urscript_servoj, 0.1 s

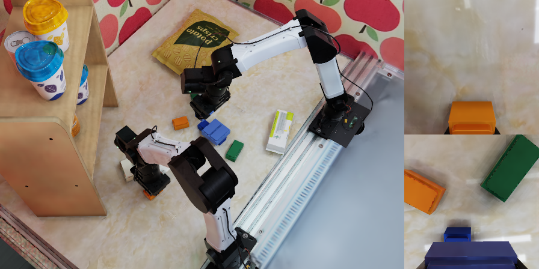R joints 45 114 90 -57 10 51, 311 -29 75, 23 -1 -97, -12 -99 -2, 63. L joints -8 101 62 -51 0 91, 291 259 23, -1 1 -100, -98 18 1, 31. Camera -135 607 1170, 31 -43 -85, -80 -59 1
servoj([0.7912, 1.9837, 1.5713, -0.9921, 0.1732, 0.8935]) # right
rq_move(83) # right
servoj([-0.1451, 1.7605, 1.0778, -0.8967, -0.0026, 1.5940]) # left
rq_move(171) # left

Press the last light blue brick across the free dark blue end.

servoj([0.8197, 2.0156, 1.6314, -1.0318, 0.1972, 0.9269]) # right
rq_move(118) # right
rq_move(205) # left
